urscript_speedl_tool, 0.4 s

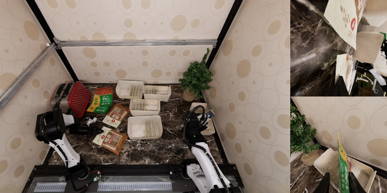R 359 676 390, 74 25 62, 58 22 -79, 31. L -312 863 375, 88 46 13, 45 -89 10, 1. Camera 889, 0 78 63, 100 0 0

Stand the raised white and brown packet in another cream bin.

speedl(in_tool([0.017, -0.009, -0.088, 0.03, 0.01, -0.01]), a=5) # right
rq_move(169) # right
speedl(in_tool([0.013, 0.044, -0.060, 0.01, 0.00, 0.01]), a=5) # left
rq_move(255) # left
